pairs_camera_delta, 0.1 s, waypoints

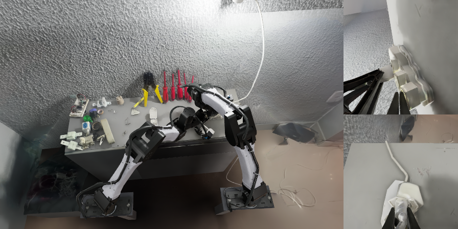R 247 -28 1087, 63 18 76, 19 91 -37, 14. L 202 1 1099, 83 -29 48, -33 46 83, 0. Camera 996, -1 -50 -87

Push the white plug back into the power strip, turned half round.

R: position x=+4 y=+1 z=-2 rotation rx=-0.3 ry=-0.4 rz=+0.3 grip=-14 | L: position x=-9 y=+3 z=+9 rotation rx=-1.4 ry=-2.1 rz=-0.3
